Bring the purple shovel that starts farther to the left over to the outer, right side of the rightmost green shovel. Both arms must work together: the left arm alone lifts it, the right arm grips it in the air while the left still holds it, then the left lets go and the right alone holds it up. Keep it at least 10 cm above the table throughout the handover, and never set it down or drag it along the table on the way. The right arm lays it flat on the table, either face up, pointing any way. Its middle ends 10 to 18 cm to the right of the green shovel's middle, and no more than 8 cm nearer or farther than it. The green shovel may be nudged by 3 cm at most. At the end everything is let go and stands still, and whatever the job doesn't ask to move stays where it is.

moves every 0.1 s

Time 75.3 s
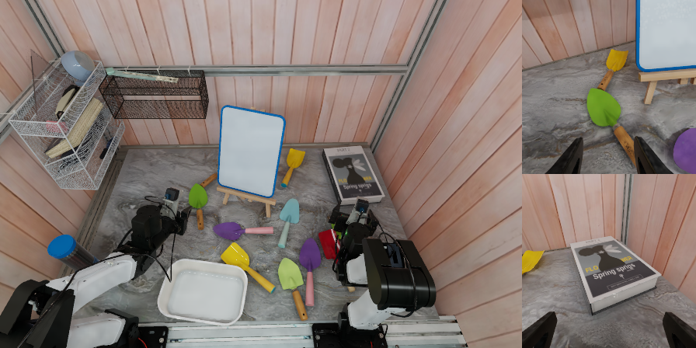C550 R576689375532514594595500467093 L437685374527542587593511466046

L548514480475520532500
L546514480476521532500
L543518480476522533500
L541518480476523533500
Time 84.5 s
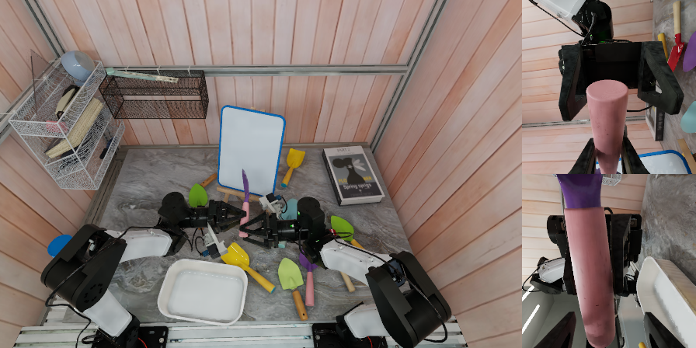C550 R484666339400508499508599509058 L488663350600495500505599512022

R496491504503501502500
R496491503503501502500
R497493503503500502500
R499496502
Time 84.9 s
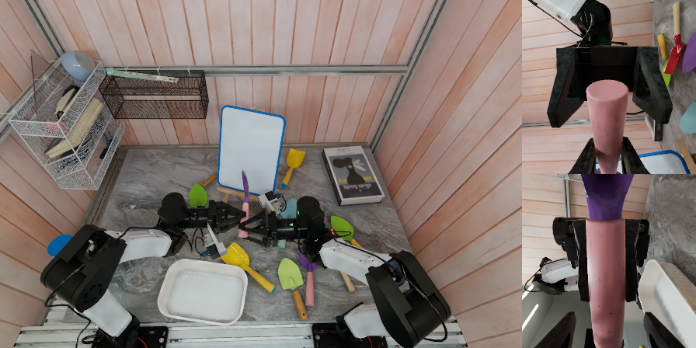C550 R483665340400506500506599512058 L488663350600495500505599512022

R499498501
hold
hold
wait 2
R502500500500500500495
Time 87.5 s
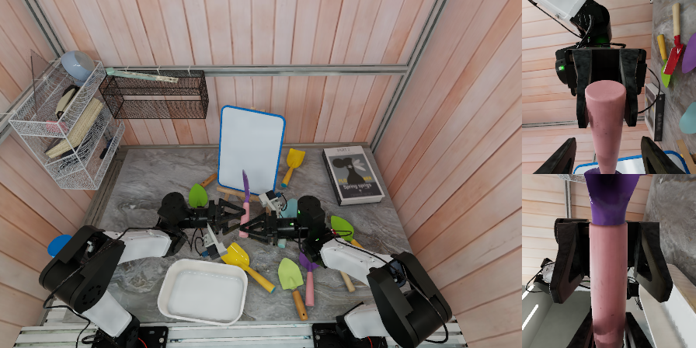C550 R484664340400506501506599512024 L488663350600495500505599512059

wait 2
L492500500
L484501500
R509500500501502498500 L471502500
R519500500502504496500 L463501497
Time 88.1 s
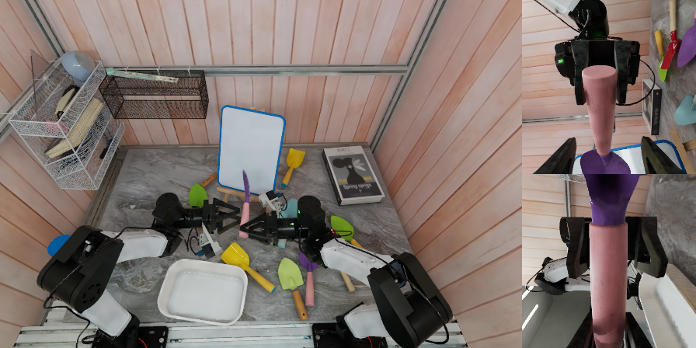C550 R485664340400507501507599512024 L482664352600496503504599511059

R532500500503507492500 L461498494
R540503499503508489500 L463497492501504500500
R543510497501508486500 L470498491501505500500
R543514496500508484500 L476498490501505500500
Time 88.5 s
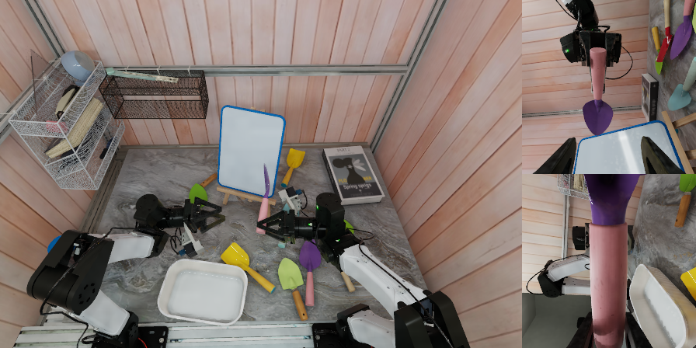C550 R498661341402514514516597518024 L470664352600495504505599512059

R543514496499507482500 L486499490500505500500
R544514495499507482500 L494499491500504500500
R546515493498507480500 L498499493499503500500
R548517490498507479500 L499500495
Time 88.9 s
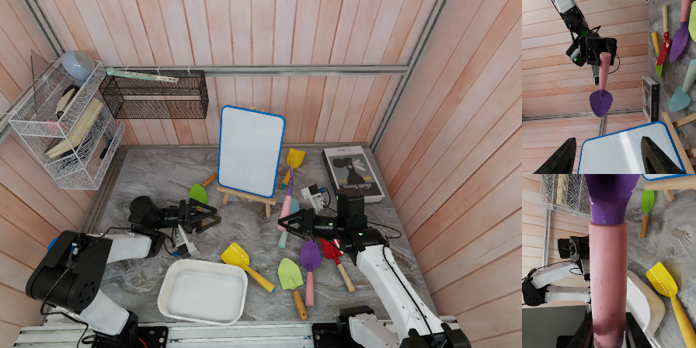C550 R513661344408530526535592518024 L468663351600494501505599513059

R555517489498507475500 L499501496
R561518488498508472500 L499501497
R569520487496508467500 L499501498
R573525484493507463500
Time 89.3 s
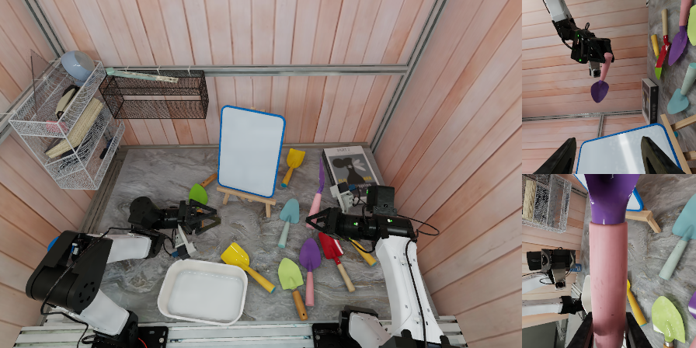C550 R534662346425551541561578513024 L468664350600495500505599512059

R576528481489505461500
R576528480487503460500
R576528479484501460500
R577528480483501459500
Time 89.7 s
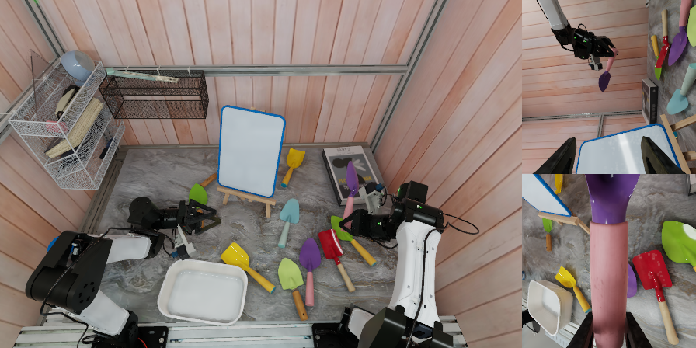C550 R559668344455579543587549501024 L468663350600495500505599511059

R580529481480500460500
R583530481478499461500
R585532481475498463500
R585533481474497465500
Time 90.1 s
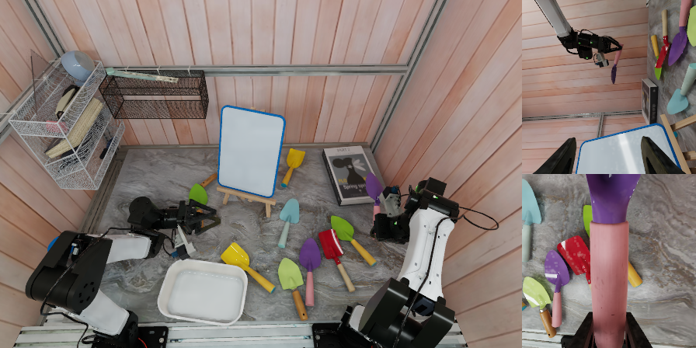C550 R584676341489596526599513494024 L468663350600495500505599511059

R579532481475496469500
R575530482477495472500
R562525483481495478500
R550522484483496483500
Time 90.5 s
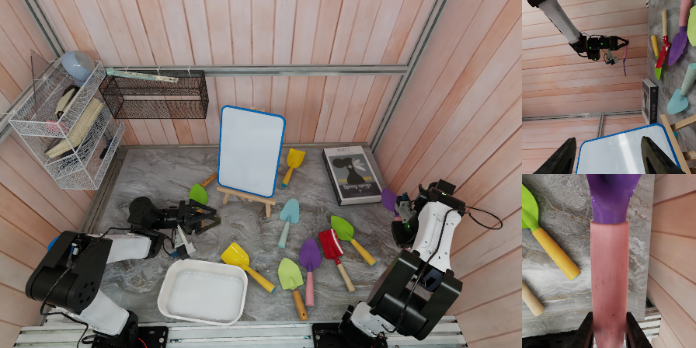C550 R605685338513599508599487498024 L468663350600495500505599511059

R530516487487497490500
R515512489490498495500
R505508489493499499500
R501507489493500500500
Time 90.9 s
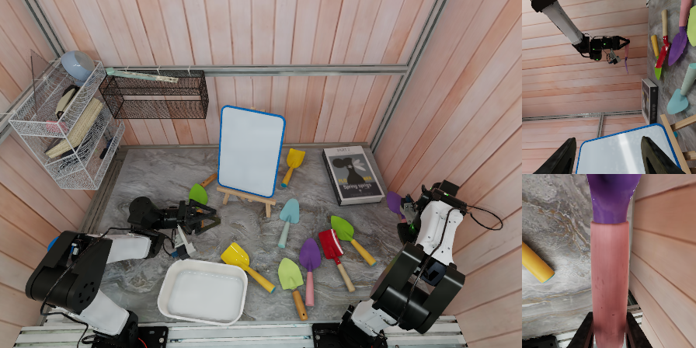C550 R611686338521598505598479501024 L468663350600495500505599511059

R499508489494500501500
R498508489494501502500
R497508490494501502500
R497506492495501502500
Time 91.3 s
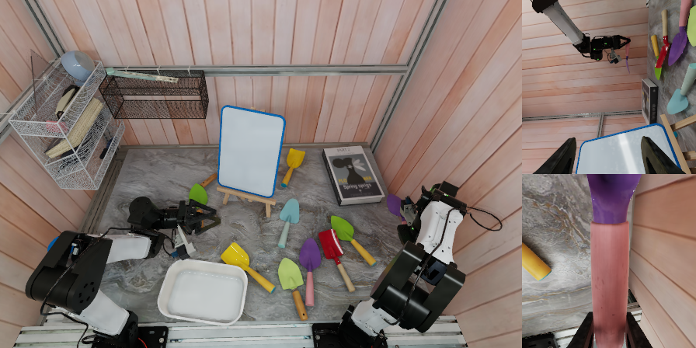C550 R611688336521598502598479502024 L468663350600495500505599511059

R497504494497500502500
R497502496
R498501498
hold
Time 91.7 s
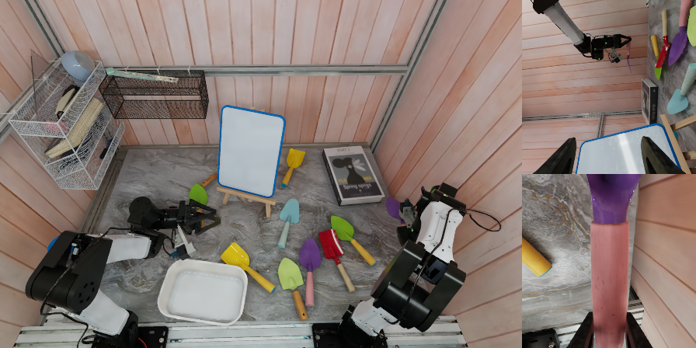C550 R611688335520598499598480502024 L468663350600495500505599511059

hold
hold
R502510502
R505520503
R508536505
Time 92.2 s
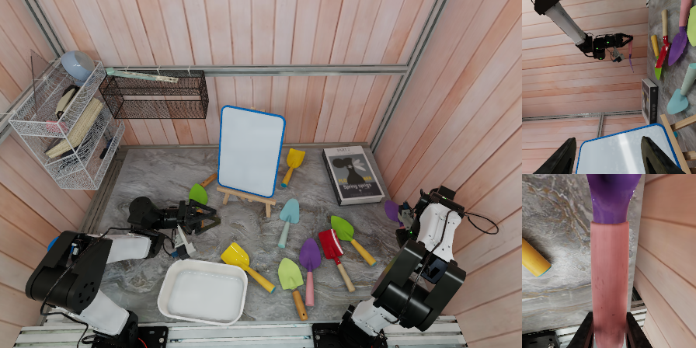C550 R610692334518598497598482502024 L468663350600495500505599511059

R510545508
R511546510503500498500
R511541512504500497500
R512530514506500496500
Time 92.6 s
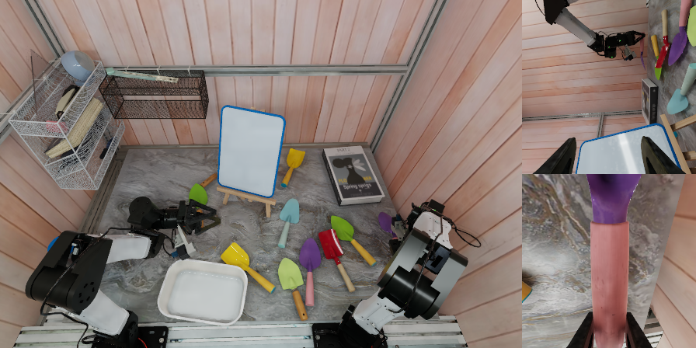C550 R610708333516599494599485502024 L468663350600495500505599511059

R511523514506500495500
R509515512505500496500
R508511511505500496500
R506506509504500497500
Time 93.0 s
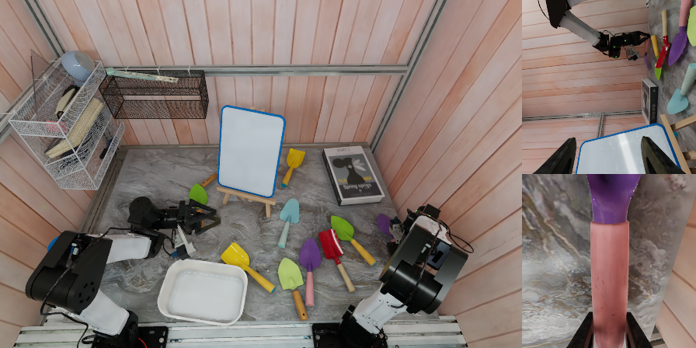C550 R612713334518598497598482502024 L468663350600495500505599511059

R505503507503500498500
R504501507
R503501506
R503500505
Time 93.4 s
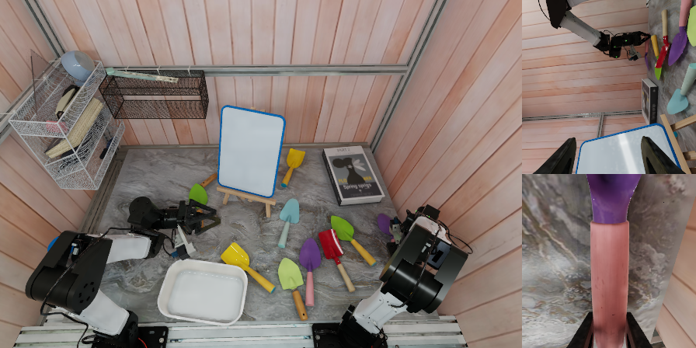C550 R612714335518598497598482502024 L468663350600495500505599511059

R503500505
R502500505
R502500504
R501499503
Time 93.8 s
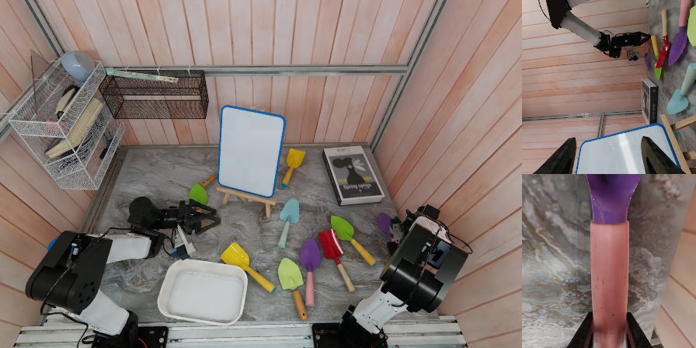C550 R613714335519598498598481502024 L468663350600495500505599511059

R500499502
R500499502
R500499502
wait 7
R500499501500500500519
R500499500500500500519
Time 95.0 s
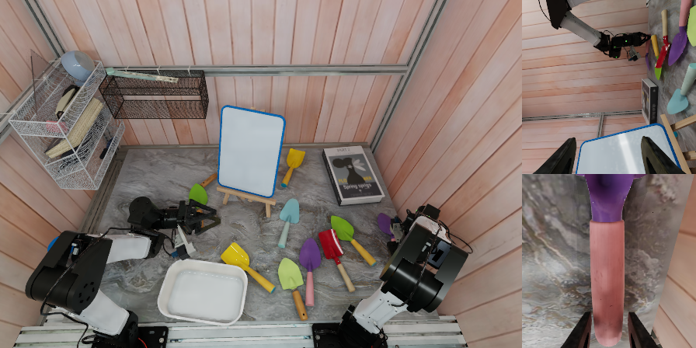C550 R613714336520598499598480502036 L468663350600495500505599511059

R500500499500500500512
R499501498
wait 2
R498493499
R497485499
R494469498
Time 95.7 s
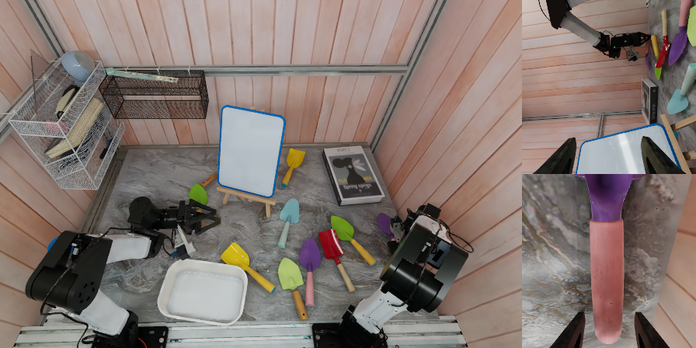C550 R613713336519598498598481502042 L468663350600495500505599511059

R491453499
R487445498
R482447496
R480459491497500502500
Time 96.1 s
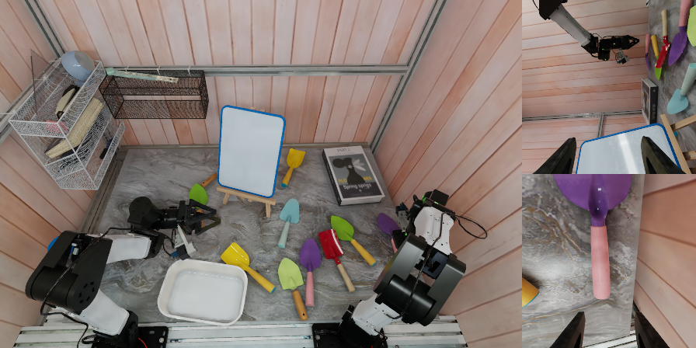C550 R612697338522598502598478501042 L468663350600495500505599511059

R480469489496501503500
R485481489496501502500
R490489491497501501500
R494493493
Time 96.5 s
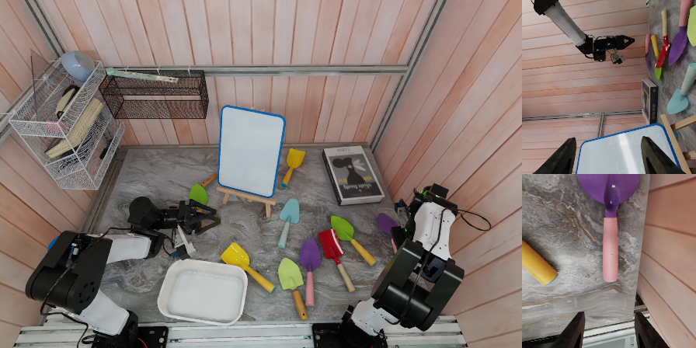C550 R608692337519598500598481502042 L468663350600495500505599511059

R497494495
R498494497
R499494498
R499494498
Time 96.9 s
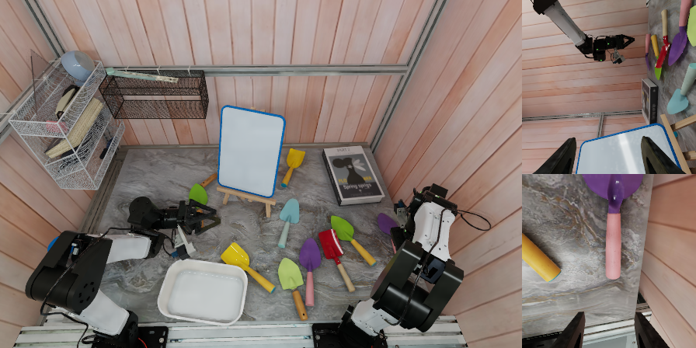C550 R607691336519598499598481502042 L468663350600495500505599511059

R500496499
R501498499
hold
hold
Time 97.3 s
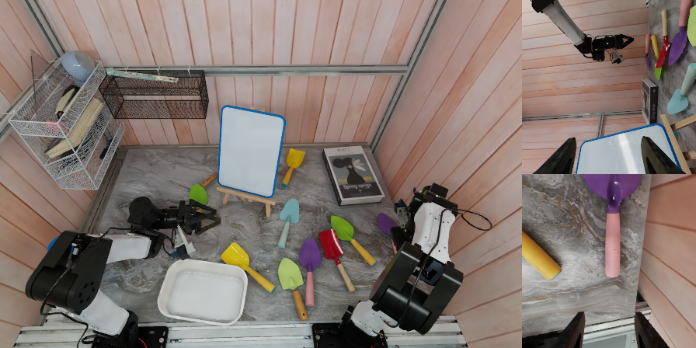C550 R607690336519598499598481501042 L468663350600495500505599511059

hold
hold
hold
hold
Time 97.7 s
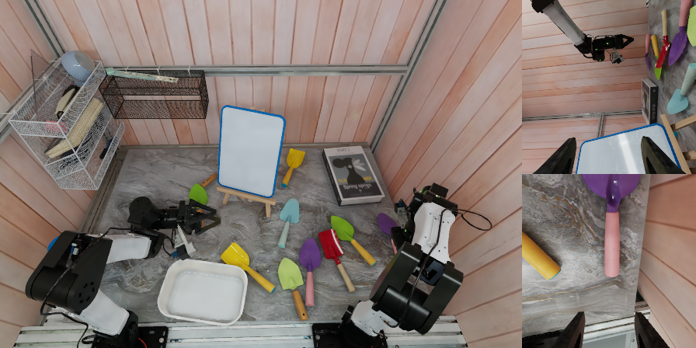C550 R607690336520598499598480501042 L468663350600495500505599511059

hold
hold
hold
hold
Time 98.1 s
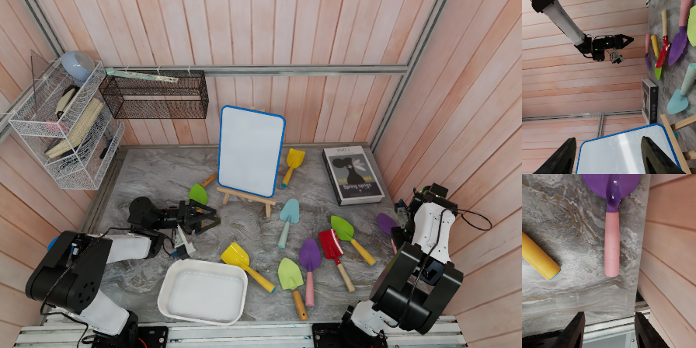C550 R607690336520598499598480501042 L468663350600495500505599511059

hold
hold
hold
hold
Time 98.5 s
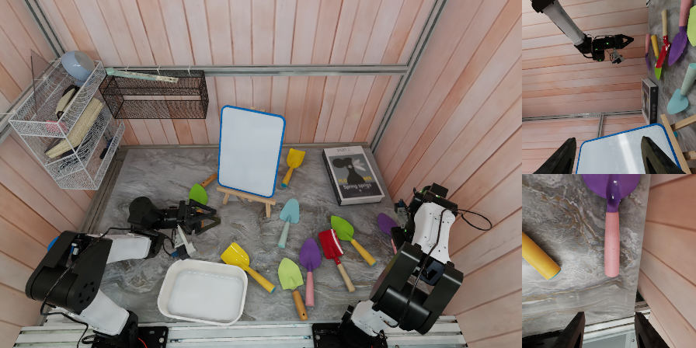C550 R607690336520598499598480501042 L468663350600495500505599511059

done
